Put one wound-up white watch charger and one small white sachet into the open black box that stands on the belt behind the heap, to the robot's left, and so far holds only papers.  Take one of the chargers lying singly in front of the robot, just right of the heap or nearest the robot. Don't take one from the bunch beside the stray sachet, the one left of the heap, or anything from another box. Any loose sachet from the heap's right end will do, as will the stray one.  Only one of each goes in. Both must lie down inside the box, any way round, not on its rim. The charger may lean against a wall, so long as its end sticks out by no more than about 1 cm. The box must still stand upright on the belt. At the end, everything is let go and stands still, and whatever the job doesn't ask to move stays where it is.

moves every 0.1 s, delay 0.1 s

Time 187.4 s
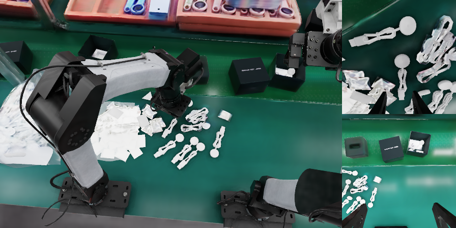C561 R578604342504588547600501491095 L501666342505600508586500448038

L499505499
L498504500
L498504500
L497504499
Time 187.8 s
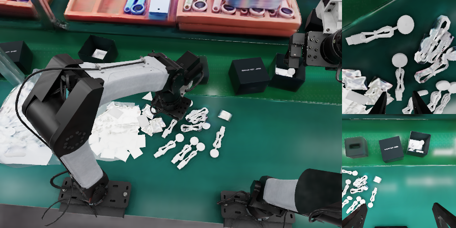C561 R578604342504588547600501491095 L502667341506599510586500450038

L497504499
L497504499
L498503499
L499502500
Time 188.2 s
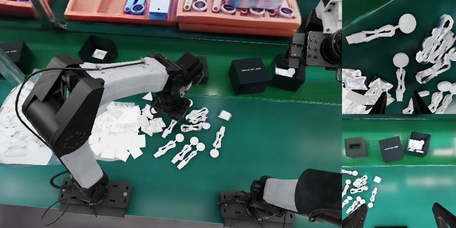C561 R578604342504588547600501491095 L501667341505599510587500450038

hold
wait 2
L502509500499499501492
L503516500499497501492
L503517500
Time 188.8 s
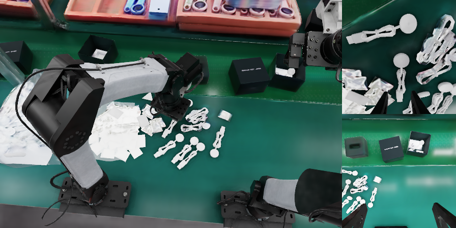C561 R578604342504588547600501491095 L502668341506599511587500451032

L502521500498498501500
L501521500
L501521501499498501500
L501519500
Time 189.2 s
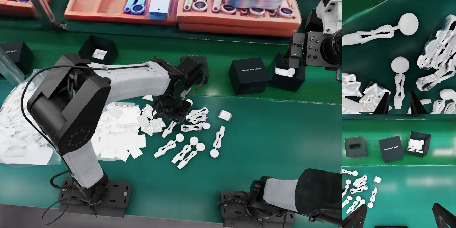C561 R578604342504588547600501491095 L502672341505599511588500453030

L501518500
L501517500
L500515500
L500515500
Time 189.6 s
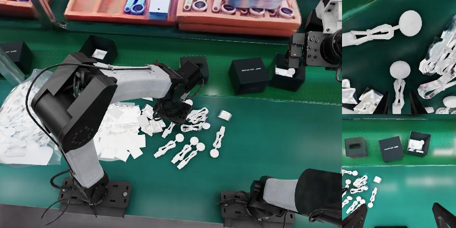C561 R578604342504588547600501491095 L503675341506599511589500454030

L499515499
L499514499
L498512498
L499509499
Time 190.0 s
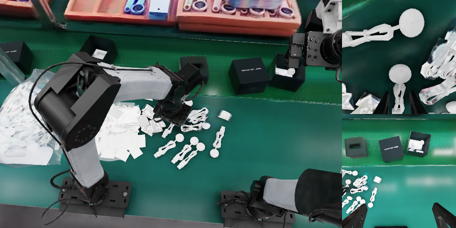C561 R578604342504588547600501491095 L503677342506599511589500454030

L499508499
L498508498
L498508498498501502500
L498507498
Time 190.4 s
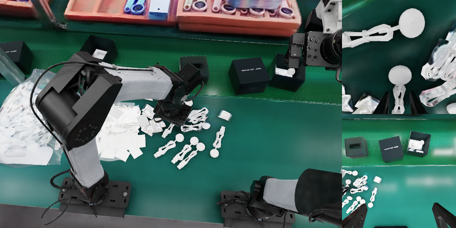C561 R578604342504588547600501491095 L503678342506599511589500454030

L499504499
hold
hold
hold
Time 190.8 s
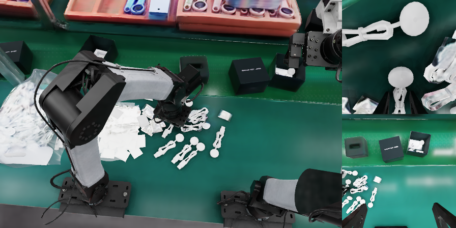C561 R578604342504588547600501491095 L502679341504599510589501454030

hold
L500500500500500500477
L500500500500500500477
L500500500500500500489
L500500500500500500494
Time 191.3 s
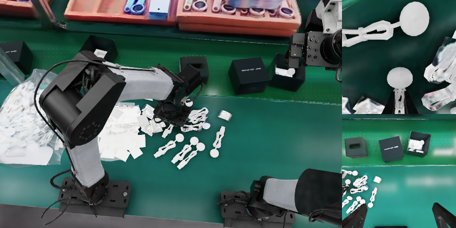C561 R578604342504588547600501491095 L502679341504599510589501454014

L500500500500500500494
L500500500500500500494
L500488500
L500477500
L498460503
L498445507
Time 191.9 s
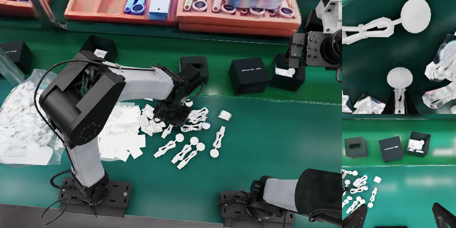C561 R578604342504588547600501491095 L502678341503600508589502453014

L494434512502500498490
L488433513
L486452508
L487472501
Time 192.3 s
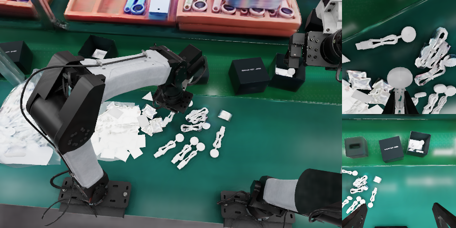C561 R578604342504588547600501491095 L502662345505599511588501453014

L491486495
L495489497
L498488500
L499488502501499497490
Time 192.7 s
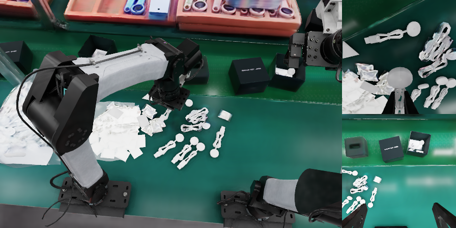C561 R578604342504588547600501491095 L500660344502600509588502452014

L500488503502499497490
L501489503502499497490
L503493502
L502497501
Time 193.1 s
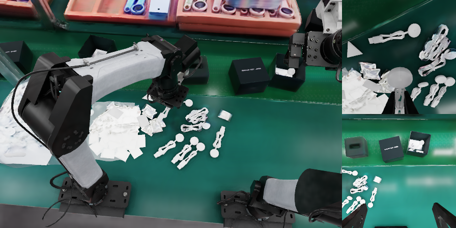C561 R578604342504588547600501491095 L499657345504599510588502453014

hold
hold
hold
hold
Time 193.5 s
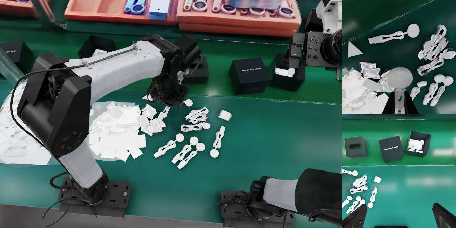C561 R578604342504588547600501491095 L499656345504599510588501453014

hold
L500501502
L500499509500502500490
L498497519501503500490
L496496531501506501490
L492499541500508502490
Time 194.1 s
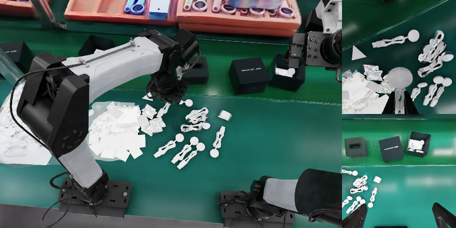C561 R578604342504588547600501491095 L499654349506599512588501453014

L488502548499511503490
L481502554499514504490
L475502558500516504490
L468503561500518504490
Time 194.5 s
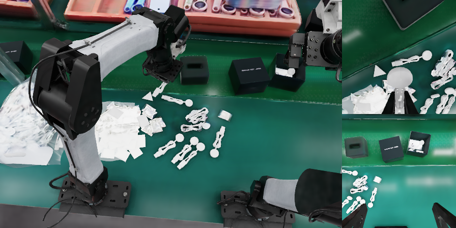C561 R578604342504588547600501491095 L495651367506599515585502448014

L460506561500519505490
L452510561499521505490
L445513558499521506490
L440516553499522506490
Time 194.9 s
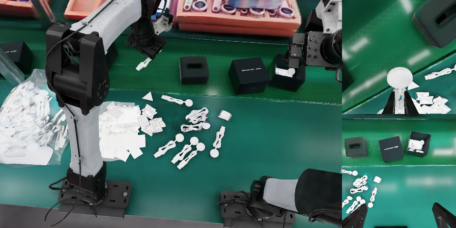C561 R578604342504588547600501491095 L481649390506598519578508438014

L436518546499522506490
L434520539499522505490
L434522532499521505490
L437523525498520505490
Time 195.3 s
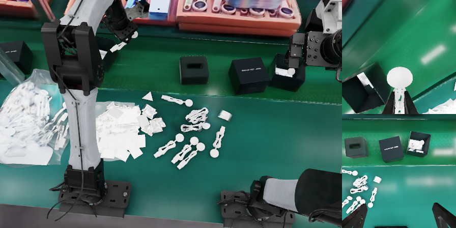C561 R578604342504588547600501491095 L458650408503597522568514428014

L442524518498519504490
L450524513498518504490
L460524506497515503490
L471523504497513502490
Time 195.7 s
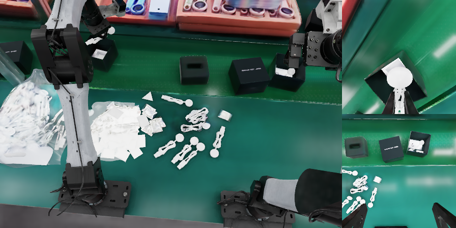C561 R578604342504588547600501491095 L437652415501597525557520420014

L485521502497510500490
L496519500496508499490
L503517499496506498490
L505516500497504498490
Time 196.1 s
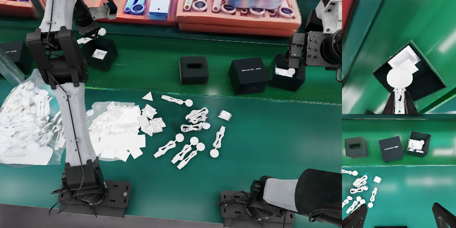C561 R578604342504588547600501491095 L429654416500597525550522416014

L505517499496502498490
L505517499496502498490
L505517499496501498490
L504516499497501498490
